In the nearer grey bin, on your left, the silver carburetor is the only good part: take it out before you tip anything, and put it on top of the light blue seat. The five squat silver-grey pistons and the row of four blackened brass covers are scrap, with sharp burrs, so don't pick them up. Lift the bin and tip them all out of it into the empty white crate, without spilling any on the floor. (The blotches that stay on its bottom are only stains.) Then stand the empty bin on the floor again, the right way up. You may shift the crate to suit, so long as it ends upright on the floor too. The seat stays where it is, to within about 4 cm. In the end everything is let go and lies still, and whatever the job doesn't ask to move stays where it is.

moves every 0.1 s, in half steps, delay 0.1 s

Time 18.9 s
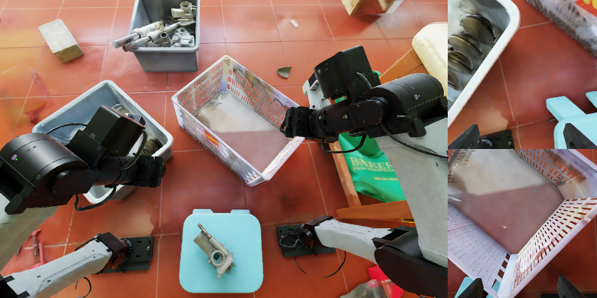C568 R545614306485594531598517496070 L451624280512595527599490490080

R423500491486522515500 L438508551509482494500
R423500491486520515500 L437508549509484494500
R421502489485520517500 L433506550509484494500
R419502487483520517500 L431508548509484494500
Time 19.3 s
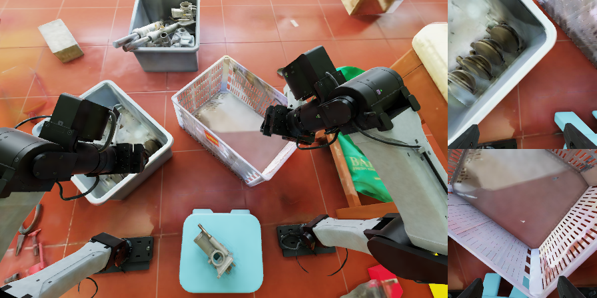C568 R532616305481595526597523488070 L439625286511594531599487504080

R419500487485518517500 L432508544509484494500
R417500488483518517500 L432508542509484494500
R414500486482518515500 L428508541509484494500
R417500488484518515500 L430508540509484494500
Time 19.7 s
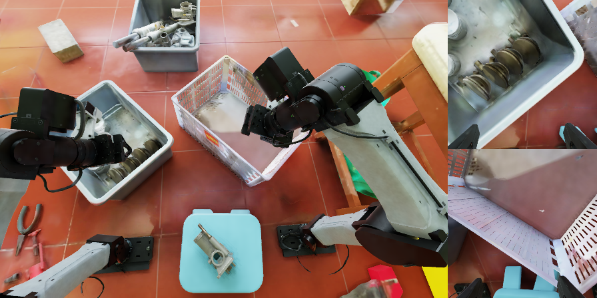C568 R519617303476595520594528480070 L426626291510593534597484517080

R414502486482516515500 L425512539509484494500
R414502486482516515500 L423516537507484495500
R415500488482516515500 L425518537505484493500
R412504486482516515500 L423520535505484493500
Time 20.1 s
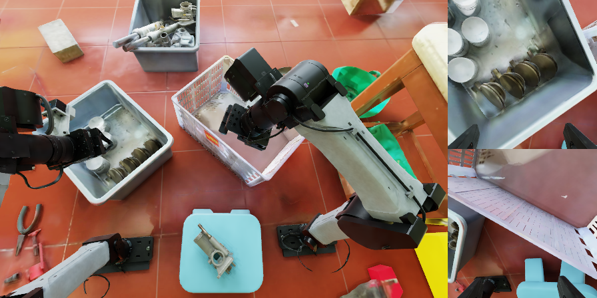C568 R506618302471595513590532472070 L413627294508592539593480530080

R412506486482516515500 L419520534507484493500
R415504488482516515500 L420518532507484495500
R413506488482514513500 L418518532507482495500
R411508487482514513500 L416518533507482495500
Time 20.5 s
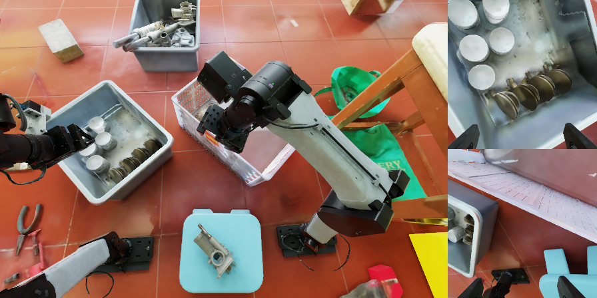C568 R492620300465593508586535463070 L400629296506591541588476542080

R414512484482514511500 L416516531507482495500
R416518482480514512500 L410514532510482496500
R414520482480516512500 L408508534511482496500
R418520484480514512500 L409504536512482498500
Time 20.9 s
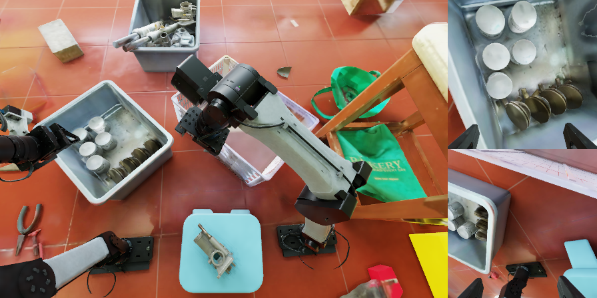C568 R479623298461592502582536456070 L388632297504591542580472553080

R416524484482514513500 L407504536512480498500
R416528482482514513500 L404504535510480498500
R418528484484514513500 L406506532510480498500
R414532484484514515500 L402508533510480498500
